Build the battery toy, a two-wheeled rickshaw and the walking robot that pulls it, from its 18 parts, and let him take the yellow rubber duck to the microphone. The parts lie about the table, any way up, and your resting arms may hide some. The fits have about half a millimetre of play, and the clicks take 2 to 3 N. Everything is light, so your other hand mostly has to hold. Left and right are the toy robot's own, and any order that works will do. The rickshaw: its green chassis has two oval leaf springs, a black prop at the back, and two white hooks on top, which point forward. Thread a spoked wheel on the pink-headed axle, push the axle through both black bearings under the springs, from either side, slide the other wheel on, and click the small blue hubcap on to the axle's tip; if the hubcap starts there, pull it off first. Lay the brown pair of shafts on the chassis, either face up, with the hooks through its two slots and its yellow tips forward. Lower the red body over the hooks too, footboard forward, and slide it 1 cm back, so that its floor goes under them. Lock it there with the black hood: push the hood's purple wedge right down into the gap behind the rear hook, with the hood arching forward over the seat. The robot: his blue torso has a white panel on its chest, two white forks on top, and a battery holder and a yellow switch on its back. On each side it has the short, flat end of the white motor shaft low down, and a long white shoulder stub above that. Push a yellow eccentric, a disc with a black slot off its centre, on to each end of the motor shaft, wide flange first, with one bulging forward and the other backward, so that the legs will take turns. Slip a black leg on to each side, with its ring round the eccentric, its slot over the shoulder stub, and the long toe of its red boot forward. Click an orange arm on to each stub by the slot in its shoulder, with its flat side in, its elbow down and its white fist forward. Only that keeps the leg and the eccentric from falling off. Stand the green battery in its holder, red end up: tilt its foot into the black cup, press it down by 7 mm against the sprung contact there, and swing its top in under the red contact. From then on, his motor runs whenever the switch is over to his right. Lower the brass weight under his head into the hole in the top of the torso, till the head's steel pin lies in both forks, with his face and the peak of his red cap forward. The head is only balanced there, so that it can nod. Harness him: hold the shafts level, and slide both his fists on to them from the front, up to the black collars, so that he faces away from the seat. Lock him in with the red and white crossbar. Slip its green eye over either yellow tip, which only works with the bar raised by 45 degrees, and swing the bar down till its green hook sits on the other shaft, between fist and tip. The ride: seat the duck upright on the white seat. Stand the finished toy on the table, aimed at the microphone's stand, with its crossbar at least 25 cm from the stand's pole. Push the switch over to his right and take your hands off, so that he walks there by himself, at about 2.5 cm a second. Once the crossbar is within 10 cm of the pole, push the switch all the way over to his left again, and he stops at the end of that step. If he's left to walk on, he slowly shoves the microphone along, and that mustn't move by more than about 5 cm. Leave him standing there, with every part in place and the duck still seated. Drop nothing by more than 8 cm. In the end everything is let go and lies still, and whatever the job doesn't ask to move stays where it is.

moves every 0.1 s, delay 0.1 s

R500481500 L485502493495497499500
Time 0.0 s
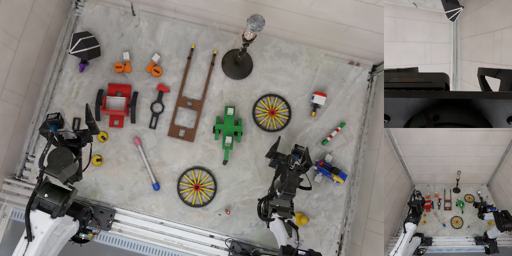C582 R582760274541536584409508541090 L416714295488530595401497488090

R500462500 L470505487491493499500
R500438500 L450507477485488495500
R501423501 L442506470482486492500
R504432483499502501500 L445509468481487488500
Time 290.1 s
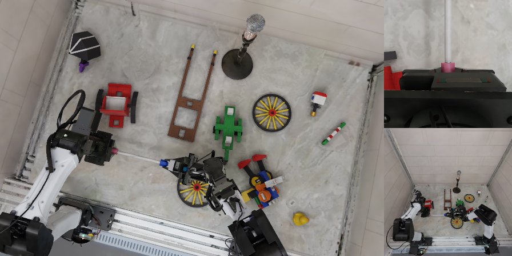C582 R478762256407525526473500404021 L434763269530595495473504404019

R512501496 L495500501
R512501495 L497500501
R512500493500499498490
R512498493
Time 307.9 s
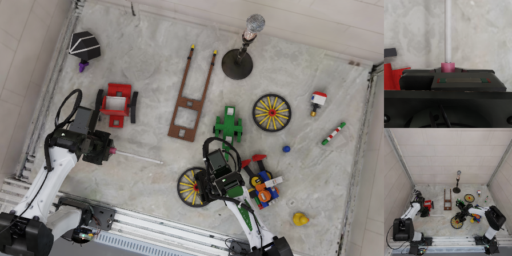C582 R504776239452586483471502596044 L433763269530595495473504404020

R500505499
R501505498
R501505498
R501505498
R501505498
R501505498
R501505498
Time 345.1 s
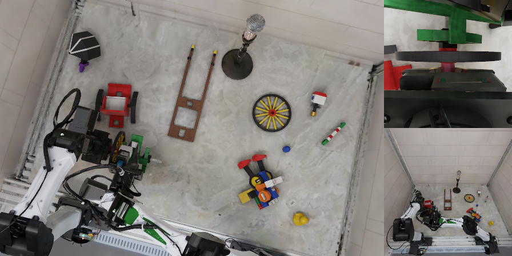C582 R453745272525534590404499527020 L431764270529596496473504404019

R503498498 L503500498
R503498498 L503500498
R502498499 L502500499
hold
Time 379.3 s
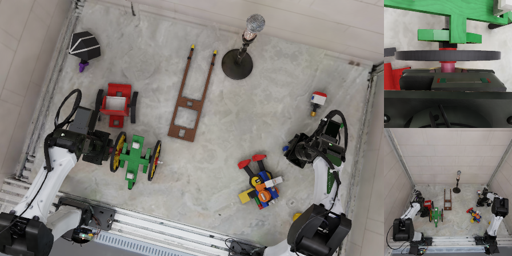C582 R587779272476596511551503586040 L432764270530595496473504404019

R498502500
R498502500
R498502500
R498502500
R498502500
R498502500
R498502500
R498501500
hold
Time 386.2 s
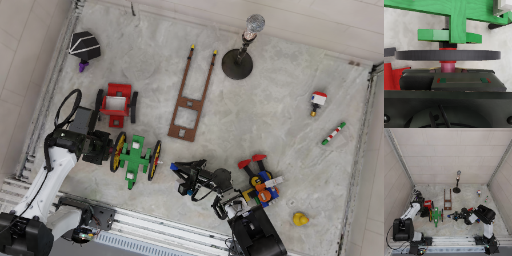C582 R485769253411524538479551417021 L432764270530595496473504404019

R497484508508500503490
R497484508508500503490
R497484508508500503490
R497486507507500502490
R498490505505500502490
R500494503
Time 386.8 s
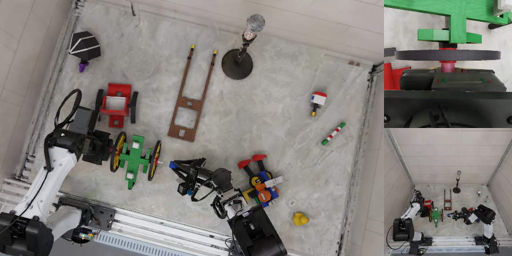C582 R485766255410521539478555419021 L432764270530595496473504404019

R500496502
R500497501
R500498501
R500498501
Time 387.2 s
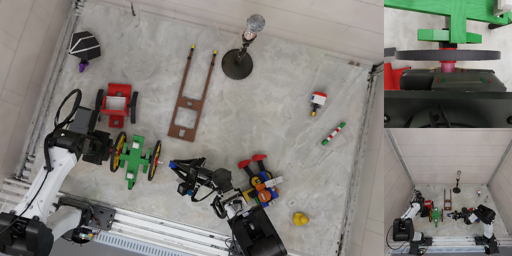C582 R484765255410519539477556420021 L432764270530595496473504404019

R500498501
R500498501
R500498501
hold
R500498501
R500498501
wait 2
R497499501
R493499501
R494499501
R493501500
R493503500
R493503500
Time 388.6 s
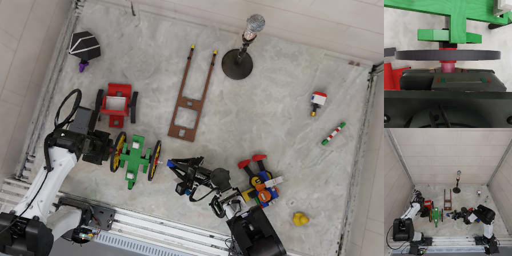C582 R483764256410518539477557421021 L432764270530595496473504404019

R492504500498500501490
R492506500
R493507500497500501490
R495504500
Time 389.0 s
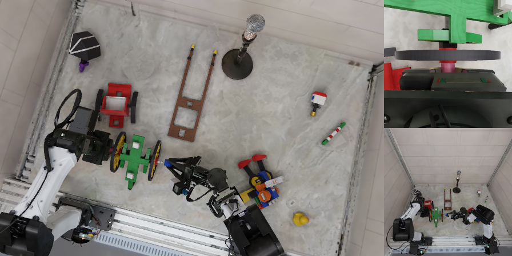C582 R480764256409518539478558421021 L432764270530595496473504404019

R497502500
R499502500
R499503499
R499503499
R499503499
R499503499
R499503499
R499503499
R499503499
R499503499
R499503499
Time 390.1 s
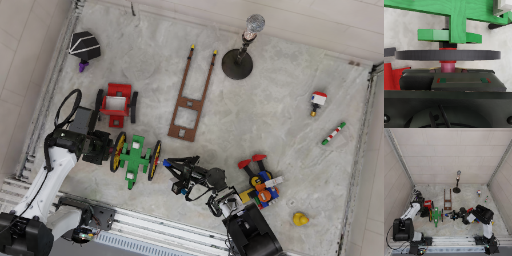C582 R480764256409517539477557421021 L432764270530595496473504404019

R499503499
hold
hold
hold
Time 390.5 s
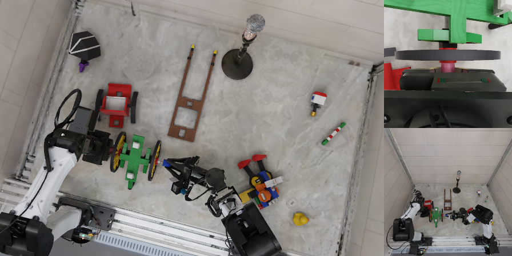C582 R479765256409518539477556420021 L432764270530595496473504404019

hold
R499500501
R498500501
R496500501
R496500501
R493500501 L501500499
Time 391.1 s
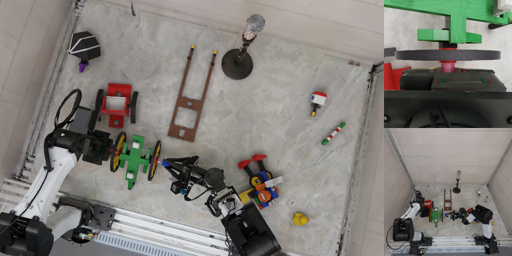C582 R478765256409517539477556421021 L432764270530595496473504404019

R491500502 L502499499499500499490
R488499502 L503499499
R487498502 L504499498499500498490
R490498501 L504499498
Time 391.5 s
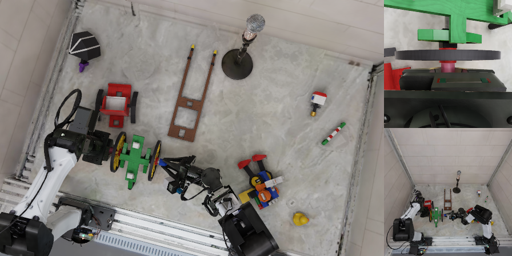C582 R476765257409517539477556421021 L432764269530595495473504404019

R493498501500499500490 L505499498
R493496500 L507498498499501497490
R493495500 L508498497499501496490
R492494499502498502490 L509498497498501495490
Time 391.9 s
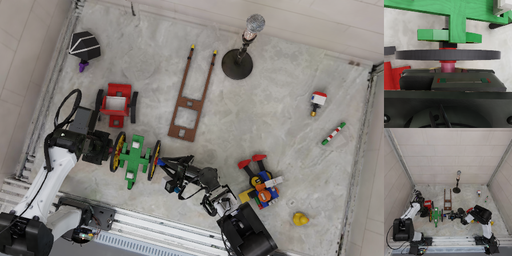C582 R475765257410519539477555420021 L432764270529596496473504404019

R492494499502498502490 L509498497498501495490
R493493499502498502490 L509498497498501495490
R493493499502498501490 L510497497498501495490
R494492499502498501490 L510497497498501495490
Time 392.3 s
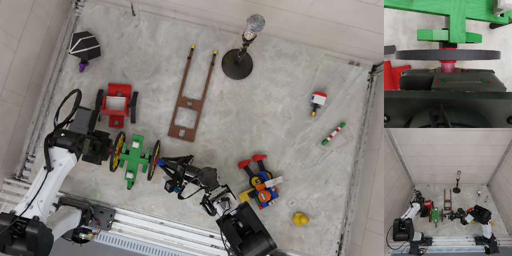C582 R474766257410519539477555420021 L432764270529596496473504404019

R495493499502498501490 L509498497498501495490
R496494500 L507498498499501496490
R498495500 L506498498499500497490
R499496500501499501490 L505498499499500497490
R500496500 L503499499
R501497500 L502499499499500498490
R501497500 L502499499
R501497500 L503499499
R501497500 L503499499
R501497500 L504499499
R500497499 L504499499
R499497499 L503499499
R499497499 L503499499
R499497499 L503499499
R499497499 L503499499
R499497499 L503499499
R499497499 L503499499
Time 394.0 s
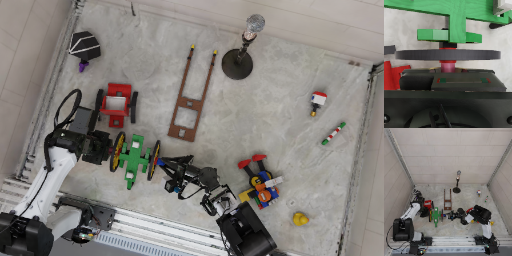C582 R474766257410518539477555420021 L432764270529596496473504404020

R500497500 L503499499
R500498500 L503499499
R500498500 L503499499
L503499499
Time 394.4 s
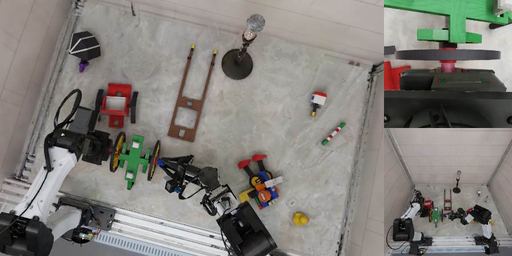C582 R475765257409518538477555420021 L432764269529596496473504404020

L502499500
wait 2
L502499500
L502499500
L502500499
L502500499
L502500499
L502500499
L502500499
R500500501500501500514 L502500499
R501500500 L502500499
